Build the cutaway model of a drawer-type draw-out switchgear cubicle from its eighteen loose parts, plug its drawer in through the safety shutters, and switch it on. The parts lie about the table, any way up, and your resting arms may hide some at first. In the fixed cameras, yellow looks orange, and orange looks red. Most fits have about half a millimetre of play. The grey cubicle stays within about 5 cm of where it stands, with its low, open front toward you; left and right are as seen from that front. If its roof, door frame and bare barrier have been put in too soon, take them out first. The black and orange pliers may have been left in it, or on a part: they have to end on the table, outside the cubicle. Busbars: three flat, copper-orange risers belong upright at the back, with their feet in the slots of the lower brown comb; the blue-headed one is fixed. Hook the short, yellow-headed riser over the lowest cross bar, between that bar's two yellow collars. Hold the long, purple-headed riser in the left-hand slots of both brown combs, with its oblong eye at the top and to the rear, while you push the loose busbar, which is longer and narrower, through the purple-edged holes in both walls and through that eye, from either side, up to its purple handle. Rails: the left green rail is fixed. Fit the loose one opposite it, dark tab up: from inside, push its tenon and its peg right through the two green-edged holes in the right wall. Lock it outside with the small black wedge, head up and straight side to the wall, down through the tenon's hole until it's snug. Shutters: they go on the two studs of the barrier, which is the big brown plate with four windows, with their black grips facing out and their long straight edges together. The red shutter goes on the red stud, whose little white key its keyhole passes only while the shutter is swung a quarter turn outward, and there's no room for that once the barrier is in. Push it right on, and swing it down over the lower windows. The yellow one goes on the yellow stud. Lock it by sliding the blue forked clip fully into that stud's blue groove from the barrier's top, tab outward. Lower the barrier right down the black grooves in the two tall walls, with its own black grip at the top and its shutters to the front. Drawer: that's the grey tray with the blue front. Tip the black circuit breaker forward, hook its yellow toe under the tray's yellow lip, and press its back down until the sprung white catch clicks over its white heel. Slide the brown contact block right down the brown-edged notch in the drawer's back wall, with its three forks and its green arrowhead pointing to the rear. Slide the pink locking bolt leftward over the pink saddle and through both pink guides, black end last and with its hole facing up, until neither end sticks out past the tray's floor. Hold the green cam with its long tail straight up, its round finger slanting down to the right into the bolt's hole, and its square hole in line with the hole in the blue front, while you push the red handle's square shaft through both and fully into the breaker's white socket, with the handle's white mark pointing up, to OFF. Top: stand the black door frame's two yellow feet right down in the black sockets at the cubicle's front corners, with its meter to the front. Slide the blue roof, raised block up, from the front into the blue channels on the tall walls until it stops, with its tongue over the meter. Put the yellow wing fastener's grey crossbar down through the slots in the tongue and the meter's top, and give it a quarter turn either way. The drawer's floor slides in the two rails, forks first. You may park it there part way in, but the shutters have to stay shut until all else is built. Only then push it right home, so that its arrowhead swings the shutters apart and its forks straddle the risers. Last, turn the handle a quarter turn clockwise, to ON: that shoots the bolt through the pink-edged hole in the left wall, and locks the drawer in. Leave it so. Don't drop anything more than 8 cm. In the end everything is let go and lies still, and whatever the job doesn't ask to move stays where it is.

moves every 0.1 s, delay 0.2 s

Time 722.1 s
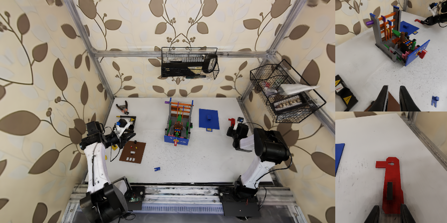C552 R619717385528554579595499467026 L450663342568544558564501423017

R503503510
R503503510
R503503511
R504503511
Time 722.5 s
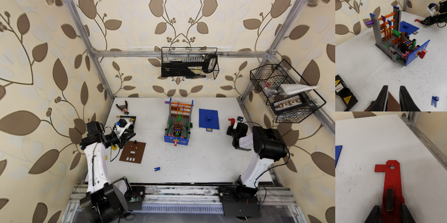C552 R619718387528554580595499467026 L450663342568544558564501423017

R503503510
R502503507
R501503506
R501503505501500499474
